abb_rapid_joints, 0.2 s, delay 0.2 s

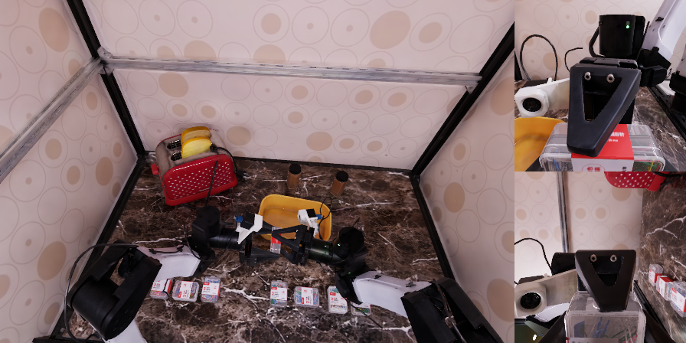R joints 27 96 35 60 -52 90, 295 -10 194, 21 98 0, -2 0 -100, 49. L joints -27 101 41 56 63 3, 285 -5 192, 0 -100 -2, -100 0 2, 68. Camera -44 24 859, 65 4 -76, 8 -100 2
T_ROB_R: MoveAbsJ [26.7,95.7,34.9,59.9,-52.1,89.9], vmax, fine, tool0;
T_ROB_R: g_MoveTo 48.5;
T_ROB_L: MoveAbsJ [-27.5,100.6,41.3,55.7,63.4,2.6], vmax, fine, tool0;
T_ROB_L: g_MoveTo 68.0;

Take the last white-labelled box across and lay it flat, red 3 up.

T_ROB_R: MoveAbsJ [26.7,95.7,34.9,59.9,-52.1,89.7], vmax, fine, tool0;
T_ROB_R: g_MoveTo 71.2;
T_ROB_L: g_MoveTo 27.2;
